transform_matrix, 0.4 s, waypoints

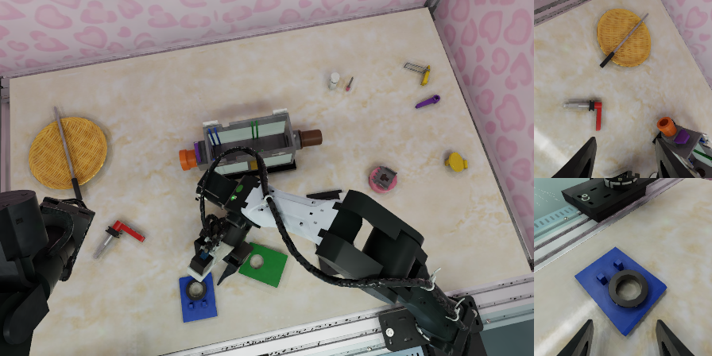R 190 115 23, -60 61 -51, 72 69 -3, 56. L 309 290 223, 59 12 -80, 68 -60 41, 52. Camera 156 3 767, 27 -6 -96, -21 -98 0
right matrix: -0.334 0.724 -0.603 0.190 0.393 0.689 0.609 0.115 0.857 -0.033 -0.515 0.023; gripper: 0.056
left matrix: 0.432 0.685 0.587 0.309 0.788 -0.603 0.124 0.290 0.440 0.409 -0.800 0.223; gripper: 0.052

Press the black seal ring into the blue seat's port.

right matrix: -0.328 0.725 -0.606 0.191 0.356 0.689 0.631 0.119 0.875 -0.009 -0.484 0.043
left matrix: 0.432 0.685 0.587 0.309 0.788 -0.604 0.124 0.290 0.439 0.409 -0.800 0.223; gripper: 0.051
